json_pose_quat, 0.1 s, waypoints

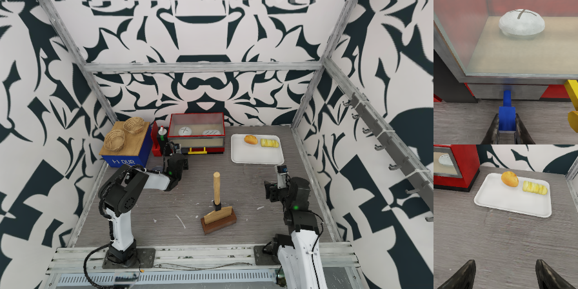R 248 -299 170, 84 12 -54, 15 -99 2, 69. L 470 141 57, 91 4 -42, 4 -100 -1, 16. Camera -120 -47 884, 63 -1 -78, -2 -100 0
{"right": {"position": [0.248, -0.299, 0.170], "rotation": [0.028, -0.873, -0.071, -0.481], "gripper": 0.069}, "left": {"position": [0.470, 0.141, 0.057], "rotation": [0.016, -0.842, -0.015, -0.539], "gripper": 0.016}}

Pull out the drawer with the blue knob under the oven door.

{"right": {"position": [0.247, -0.299, 0.169], "rotation": [0.029, -0.872, -0.075, -0.483], "gripper": 0.070}, "left": {"position": [0.444, 0.140, 0.056], "rotation": [0.003, -0.844, -0.004, -0.536], "gripper": 0.000}}
